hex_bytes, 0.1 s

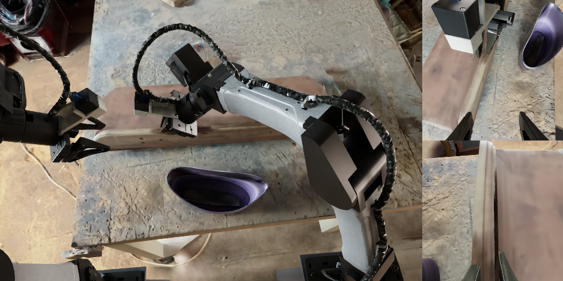R -131 612 326, -65 76 -6, -5 3 100, 18. L -242 525 263, 65 73 21, 32 -2 -95, 53. Camera 705, -3 90 43, 100 3 0

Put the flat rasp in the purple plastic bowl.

8118087EF7F380B800FFF8008008008008008006B8
